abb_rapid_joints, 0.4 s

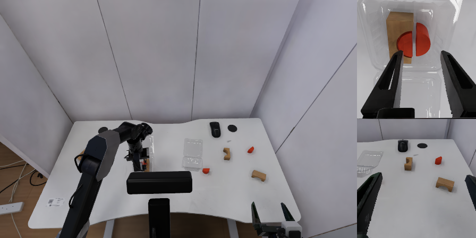R joints -1 0 -2 -1 0 0, 130 -335 241, 100 -2 -9, -2 -100 -2, 92. L joints -25 139 -114 60 3 146, 391 156 64, -2 1 -100, -16 99 1, 40. Camera -46 -36 891, 66 0 -75, 0 -100 0
T_ROB_R: MoveAbsJ [-1.2,0.0,-1.7,-0.9,0.0,0.1], vmax, fine, tool0;
T_ROB_R: g_MoveTo 92.2;
T_ROB_L: MoveAbsJ [-24.7,139.1,-113.9,59.6,2.8,146.4], vmax, fine, tool0;
T_ROB_L: g_MoveTo 40.0;

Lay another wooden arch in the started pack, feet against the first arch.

T_ROB_L: MoveAbsJ [-18.4,134.8,-110.1,58.5,3.5,145.1], vmax, fine, tool0;
T_ROB_L: g_MoveTo 76.3;
